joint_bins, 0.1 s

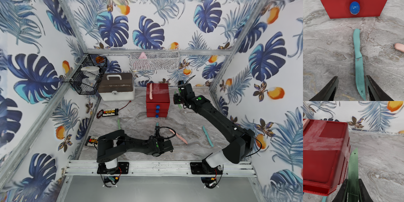R joints 31 88 85 -38 17 15, 400 -127 264, 76 11 -64, 14 -99 -1, 17. L joints -76 98 50 -25 -45 -65, 195 22 46, 74 -2 -67, -5 -100 -3, 50. Camera -127 56 862, 63 0 -77, 0 -100 0

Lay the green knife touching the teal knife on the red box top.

130 136 138 123 132 132 0 128 128 128 128 128 128 141
